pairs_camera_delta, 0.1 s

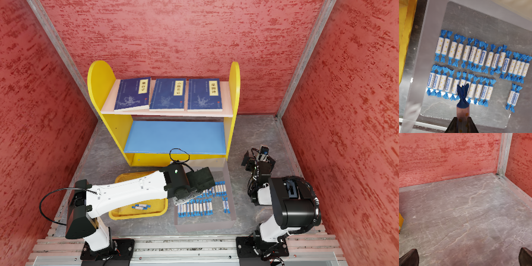R 281 106 908, 20 -59 78, 98 19 -11, 93. L -45 230 734, 4 34 94, 92 -37 10, 10. Camera 887, -1 -63 -77

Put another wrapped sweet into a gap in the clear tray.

R: position x=+0 y=+0 z=+0 rotation rx=+0.0 ry=+0.0 rz=+0.1 | L: position x=+39 y=+9 z=+11 rotation rx=+0.6 ry=+5.1 rz=+0.4 grip=-4
